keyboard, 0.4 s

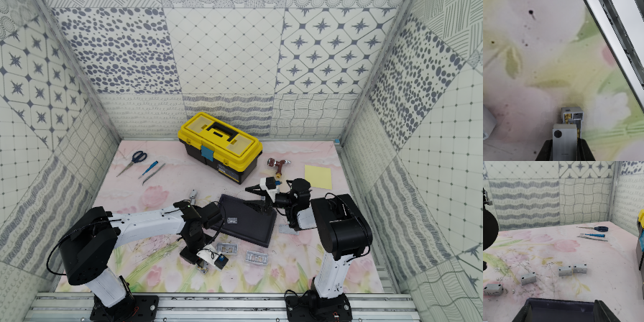R 24 729 433, -99 1 15, 16 2 99, 48. L -132 841 240, 13 95 -29, -54 -18 -82, 20. Camera 886, 0 77 63, 100 0 0

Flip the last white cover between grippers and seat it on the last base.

R> x1 L> a1 x12
